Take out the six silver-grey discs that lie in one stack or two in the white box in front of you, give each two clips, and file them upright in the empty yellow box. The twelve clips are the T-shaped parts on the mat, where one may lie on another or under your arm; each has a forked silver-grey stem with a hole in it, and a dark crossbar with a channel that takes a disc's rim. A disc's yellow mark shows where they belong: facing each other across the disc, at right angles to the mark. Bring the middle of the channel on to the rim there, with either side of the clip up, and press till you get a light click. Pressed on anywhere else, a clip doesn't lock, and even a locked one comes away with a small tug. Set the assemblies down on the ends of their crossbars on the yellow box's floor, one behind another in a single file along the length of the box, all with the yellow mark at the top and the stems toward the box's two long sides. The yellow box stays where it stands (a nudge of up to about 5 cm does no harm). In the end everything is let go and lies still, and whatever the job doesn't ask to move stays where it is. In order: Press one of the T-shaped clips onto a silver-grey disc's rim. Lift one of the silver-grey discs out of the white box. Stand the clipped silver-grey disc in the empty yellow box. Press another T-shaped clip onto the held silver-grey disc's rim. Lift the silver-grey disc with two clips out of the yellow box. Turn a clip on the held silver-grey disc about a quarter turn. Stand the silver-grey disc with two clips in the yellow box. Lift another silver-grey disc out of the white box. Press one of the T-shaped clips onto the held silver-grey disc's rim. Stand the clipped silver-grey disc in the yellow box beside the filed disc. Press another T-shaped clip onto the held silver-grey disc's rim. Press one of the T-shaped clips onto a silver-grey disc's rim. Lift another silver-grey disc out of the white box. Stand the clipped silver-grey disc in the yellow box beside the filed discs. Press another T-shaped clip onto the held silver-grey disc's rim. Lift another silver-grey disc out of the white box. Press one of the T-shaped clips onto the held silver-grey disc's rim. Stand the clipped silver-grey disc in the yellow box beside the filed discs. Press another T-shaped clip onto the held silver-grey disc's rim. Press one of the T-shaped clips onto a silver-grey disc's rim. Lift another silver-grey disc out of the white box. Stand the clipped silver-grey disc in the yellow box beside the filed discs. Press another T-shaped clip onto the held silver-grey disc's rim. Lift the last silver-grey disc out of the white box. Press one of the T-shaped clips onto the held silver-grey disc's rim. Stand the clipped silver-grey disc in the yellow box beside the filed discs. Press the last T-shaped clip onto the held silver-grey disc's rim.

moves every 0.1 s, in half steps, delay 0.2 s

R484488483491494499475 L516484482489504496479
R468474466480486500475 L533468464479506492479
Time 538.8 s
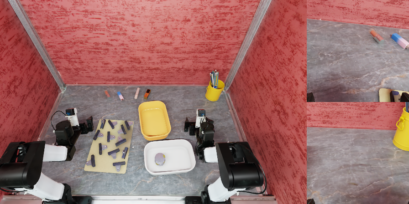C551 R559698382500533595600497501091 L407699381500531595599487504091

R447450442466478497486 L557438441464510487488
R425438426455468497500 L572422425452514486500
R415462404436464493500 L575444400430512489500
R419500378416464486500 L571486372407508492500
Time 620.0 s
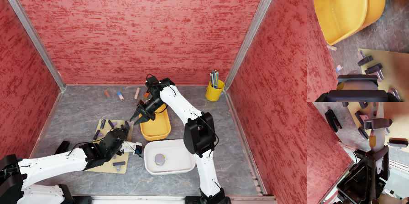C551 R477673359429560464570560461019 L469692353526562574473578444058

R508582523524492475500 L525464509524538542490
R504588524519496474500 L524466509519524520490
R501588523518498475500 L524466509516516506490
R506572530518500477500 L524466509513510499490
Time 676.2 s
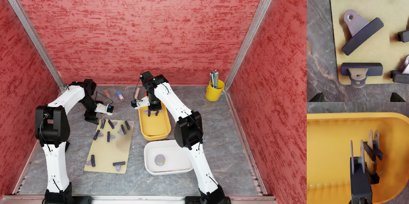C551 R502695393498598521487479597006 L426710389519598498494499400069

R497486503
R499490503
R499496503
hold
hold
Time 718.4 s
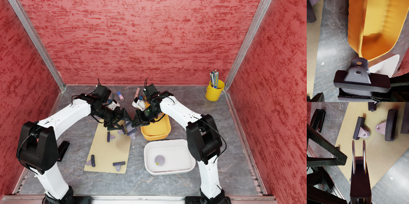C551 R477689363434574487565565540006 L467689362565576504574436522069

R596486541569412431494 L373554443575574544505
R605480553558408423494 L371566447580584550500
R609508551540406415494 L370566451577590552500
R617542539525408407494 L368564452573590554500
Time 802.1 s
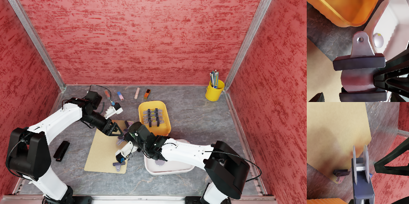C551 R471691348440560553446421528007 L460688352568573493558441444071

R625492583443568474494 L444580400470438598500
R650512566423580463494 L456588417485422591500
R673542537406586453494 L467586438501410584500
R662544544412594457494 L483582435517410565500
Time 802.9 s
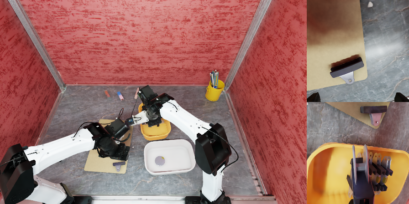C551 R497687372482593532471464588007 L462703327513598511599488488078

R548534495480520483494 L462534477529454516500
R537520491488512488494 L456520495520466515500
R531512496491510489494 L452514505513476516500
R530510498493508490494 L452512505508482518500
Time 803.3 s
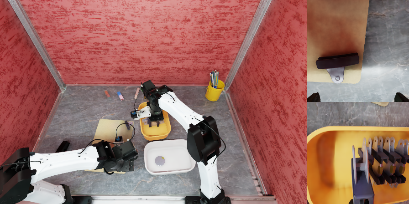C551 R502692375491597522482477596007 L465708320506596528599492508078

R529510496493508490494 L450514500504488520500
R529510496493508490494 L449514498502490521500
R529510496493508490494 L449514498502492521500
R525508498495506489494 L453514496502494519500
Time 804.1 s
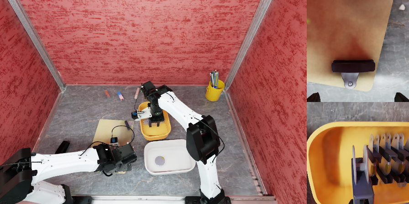C551 R504693374494598518484481597006 L461710320498595532598497517078

hold
hold
L504500500
hold
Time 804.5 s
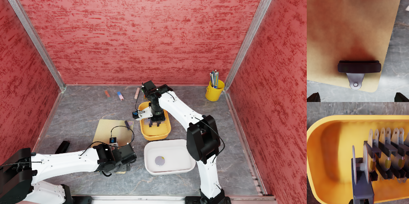C551 R505693374496598519485481597006 L459710320495594533598499518078

L504500500
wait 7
R500522504497504499494
R499544509495508498494
R498574512489506496494
R497592514485504496494
R500584511486502497494
R501568508487502501494
R500538504493502503494
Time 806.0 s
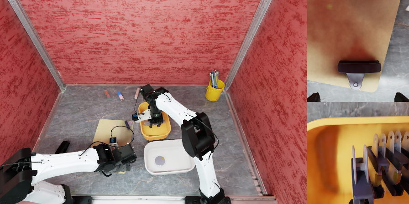C551 R504704376499599513486487598006 L459710320495594533598499518078

R496522502495500504494
R497512497495500504494
R496510495495500504494
R498508494495500504494
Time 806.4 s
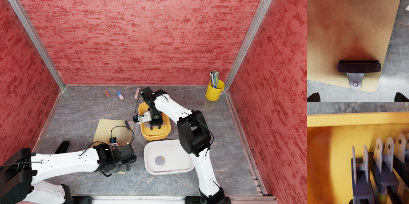C551 R505710377501599511487489599006 L459710320495594532598499518078

R498506494
R498506494
R498506494
R498506494
R499506494
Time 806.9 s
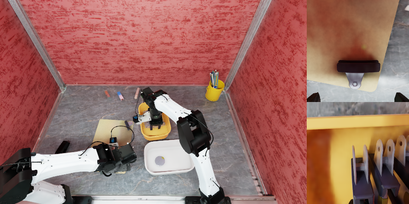C551 R505710377500599510487490599006 L460710320496594532598498518078

R500504496
R502504495
R503504497
R503502497
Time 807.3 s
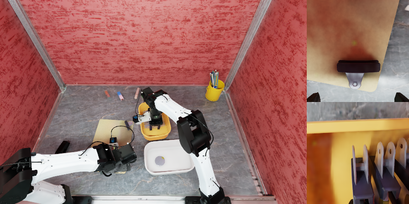C551 R504711377498600509487491599006 L460710320496595532598499518078

hold
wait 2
R500500500500500500514
R500500500500500500512
R500500500500500500509
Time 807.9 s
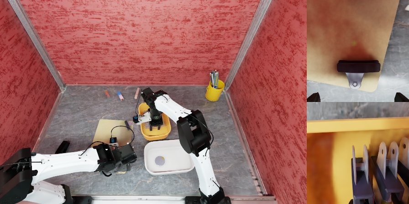C551 R504711377499600509488491599007 L460710320496595532598499518078

hold
hold
hold
hold
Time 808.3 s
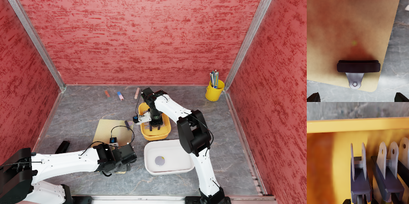C551 R504711377499600509488491599017 L460710320496595532598499518078

hold
R500484500503500501500
R501468502506500504500
R499440503512500508500
R500414504517500510500
R503410481519510514500
R506416458517522514500
R514442405506550519540
R514460374501576522540
R508464346495596524530
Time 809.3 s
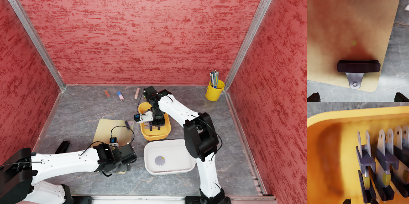C551 R508703370496599513498486599036 L460710320496595532598499518078

R500456343495610528509
R500496358497610528505
R506542367494608527500
R504564403495582519500
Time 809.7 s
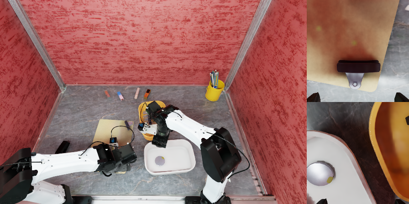C551 R511701346495599510536492593065 L460710320496595532598499518078

R492558440498560516500
R476520489509538516500
R470496511513522516500
R473482518513512516500
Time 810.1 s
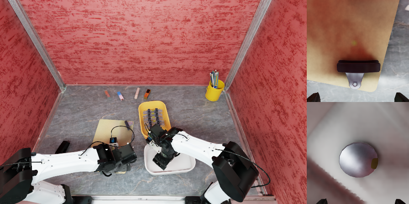C551 R515712327497600505567499574065 L460710320496595532598499518078

R480480515512506512500
R485482511510502509500
R488482507508502508500
R492486506507500506500
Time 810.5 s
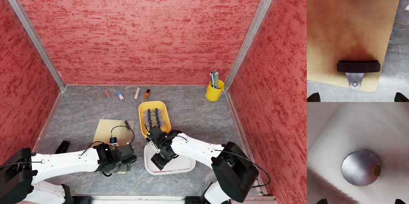C551 R513713328493599508573500569065 L460710320496595532598499518078

R495492504
R496496502
hold
hold
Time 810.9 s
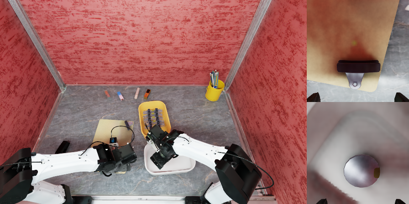C551 R512711329490599511573500568065 L460710320496595532598499518078

hold
hold
R502520504500504500500 L499518507
R501538508500508500500 L499536513
R498552512499508498500 L498550516
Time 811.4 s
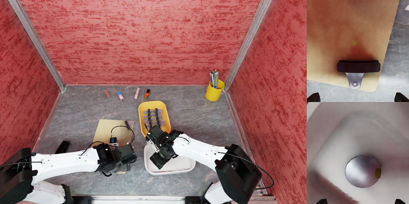C551 R512711329490599511573500569065 L460710320496595532598499518078

R496560515499510498500 L494560516
R493554518502508499500 L496552515
R491544519503506501500 L499542513501500497500
R492530517 L499530509
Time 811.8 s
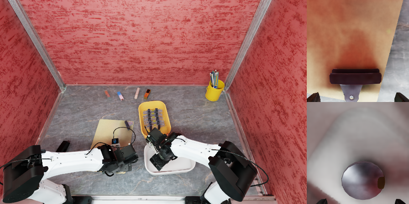C551 R511717329491599510575500566065 L460716322495595532599499517078

R495524513 L495524504
R501520508 L492518501
R502516506 L489514500
R504514505 L487512499
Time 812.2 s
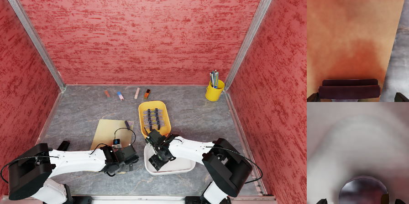C551 R510721330489599512576501565065 L461720324497594533599497516078

R506512504 L484512498
R508512503498502494500 L483512496
R507512501498502494500 L487510495
R505510502 L494504496
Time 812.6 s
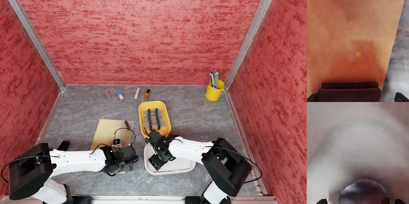C551 R510722331488599512576501565065 L461721324497594534599497517078

R503504503
R502500504
hold
hold
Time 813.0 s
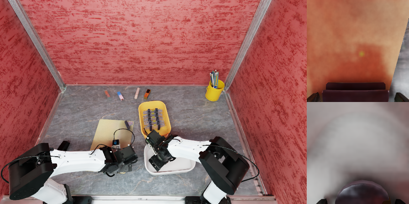C551 R510723331491599511576500565065 L460722323496594533599498517078

R499498503500500500478 L498500501498500501460
R499498503500500500478 L498500501498500501460
R498498501500500500488 L498500501500500500460
R498498501500498500494 L500500500500500500460
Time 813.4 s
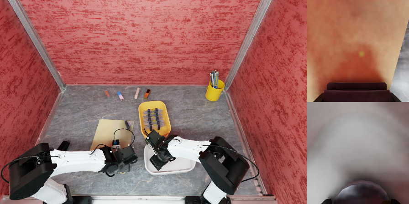C551 R510723331491599511576499565053 L460722323496594533599498517060

R498498501500500500494 L500500500500500500460
R498498501500500500494 L500500500500500500460
R498498501500500500504
hold
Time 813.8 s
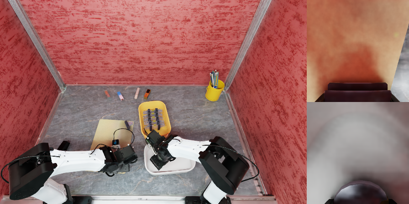C551 R510723331491599511576499565050 L460722324496595532599498517058

R495472504501500502500 L505476502501500497490
R492448508504500505500 L509452507501500493490
R493412505503498503500 L513424510499492478490
R500384500 L516400513498484464490
R499380498503492512500 L516400513492476445490
R500392496502484519500 L517412508486472432490
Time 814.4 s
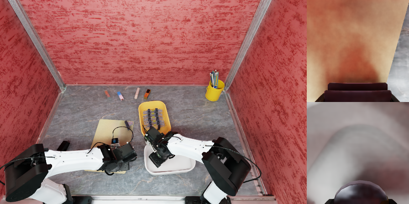C551 R509716332490599512576500565050 L460717324500595532598494519058

R489422500509468535500 L525424502481472421490
R467440510516454552500 L535430496478476414490
R441444514529438568500 L549424498482484408490
R423446518539424577500 L560412507488490401490
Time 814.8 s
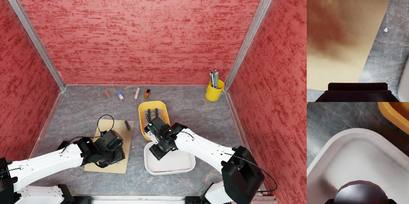C551 R508700335479596516572504569050 L460704327525592529587465535058

R404428526560414585500 L561402515497496401490
R392406538579410592500 L558396519502500403490
R397398538592412589500 L554390518509504409490
R406392534600416586500 L549386518512508412490
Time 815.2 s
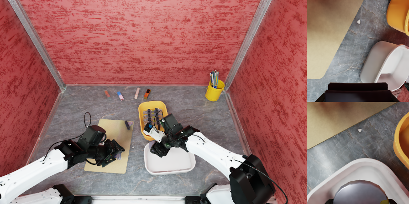C551 R501696339445581518547512588050 L464696328558577528561437548058

R417398529607420576500 L544382520518514416490
R426410525610424568500 L539378520524516420490
R433412522616428563500 L534376518529520426490
R438410518624430562500 L532372514534524431490
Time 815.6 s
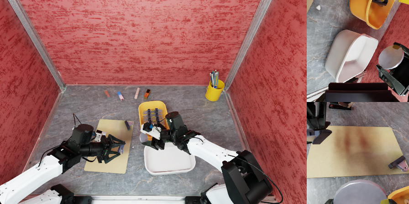C551 R490687346414548519514485598050 L468687332581551530533419548058

R444408516632434559500 L528380519537526439490
R447406514637438556500 L523390518541526448490
R451404517631446551500 L517414525534522462490
R457414516621454544500 L513432531529518470490
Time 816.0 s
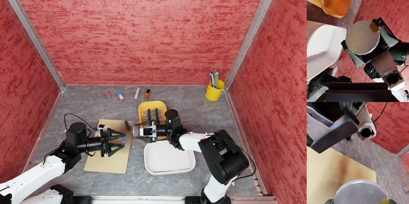C551 R480684352402518507496442582050 L471677336593523529510409541058

R473434507594466531500 L510446528524512479490
R485456500570476522500 L507448527522510484490
R495474489543484514500 L506442515523508488490
R502484488527490508500 L506444508522506491490
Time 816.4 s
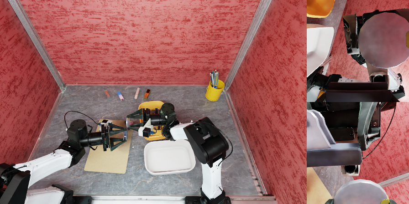C551 R472675359400499492498410543050 L472676342596513525503408538058

R504492489515494504500 L505452502520506491490
R505494491512496503500 L504458500517506493490
R503494492510496502500 L504458500517506493490
R503494492508496503500 L504460500517504493490
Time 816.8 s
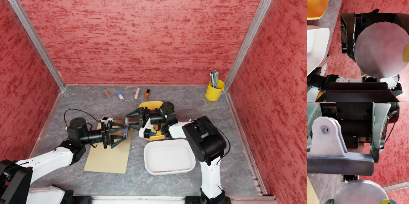C551 R472673358401497487499405532050 L473674343596511524501406535058

R504496494505498502500 L503464501515504494490
R503496497 L502476499511502495490
L502486499506502498490
L500494500
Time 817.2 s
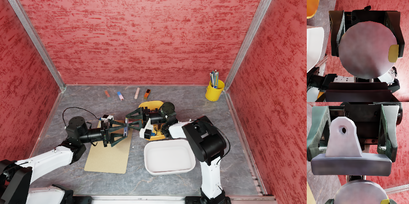C551 R472672358401496485500404528050 L473670343597507523500405530058

hold
hold
hold
hold
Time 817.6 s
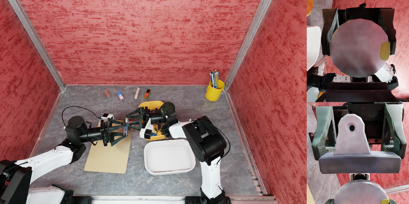C551 R472672357401496485500404528050 L473669343597506522499404528058

R501500497500498500500 L499500503500498500490
R500498496 L499498503502496499490
R499496494 L498496505
R498494494499498503500 L498496505504496500490
R498494494 L498498505504496500490
R498494494 L498498505504496500490
R497498493 L499498507504494500490
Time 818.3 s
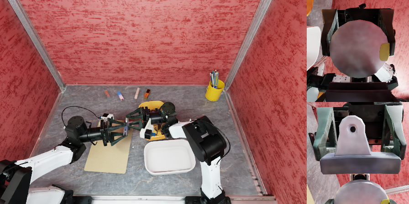C551 R472671357401495485501404527050 L473669343597505522499404528058

R496498491498496501500 L498498510504494500490
R495498489 L498498510504492500490
R496498486498494501500 L498500510504492500490
R496498485498492501500 L498500512505492502490
